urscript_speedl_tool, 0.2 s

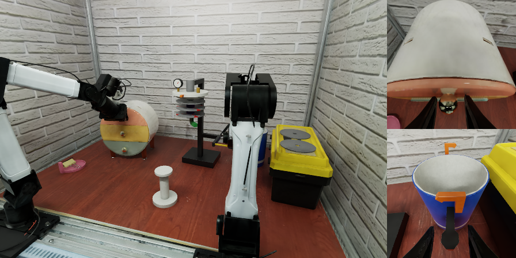R 219 336 793, 42 42 80, 89 0 -46, 45. L -316 251 882, 10 58 81, 99 -1 -11, 38. Camera 462, 0 32 95, 100 0 0

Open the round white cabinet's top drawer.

speedl(in_tool([0.000, 0.000, 0.000, 0.00, 0.00, 0.00]), a=5) # right
rq_move(131) # right
speedl(in_tool([0.000, 0.000, 0.000, 0.00, 0.00, 0.00]), a=5) # left
rq_move(149) # left
